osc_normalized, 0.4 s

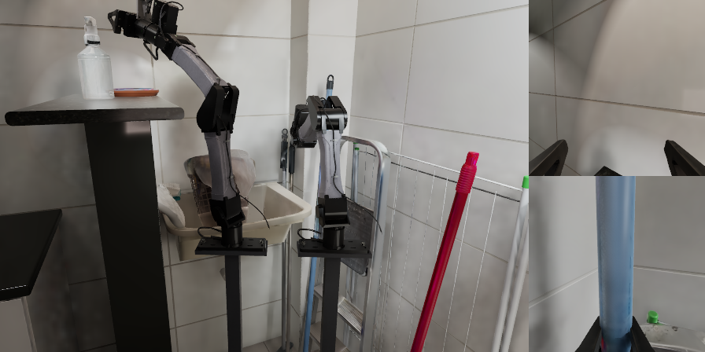R 495 -180 325, 70 -69 17, -70 -71 2, 21. L 228 509 670, 50 78 37, 85 -53 -1, 92. Camera -948 10 476, 96 4 -26, 5 -100 0

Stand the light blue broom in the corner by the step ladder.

[0.192, -0.043, -0.027, 0.002, 0.036, -0.002, 1.00, 0.000, 0.000, 0.000, 0.000, 0.000, 0.000, -1.00]
